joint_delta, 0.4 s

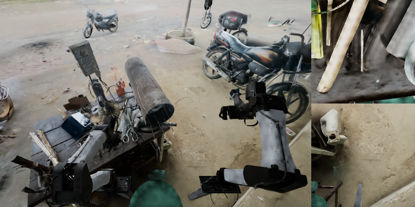R joints -12 77 97 -85 -7 -12, 273 -347 302, 44 3 -90, 3 -100 -2, 95. L joints 0 69 43 -56 -3 -23, 209 319 79, 15 6 -99, 39 -92 1, 19. Camera -124 41 850, 66 1 -75, 0 -100 -2

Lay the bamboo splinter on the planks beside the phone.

L511535458580501521501
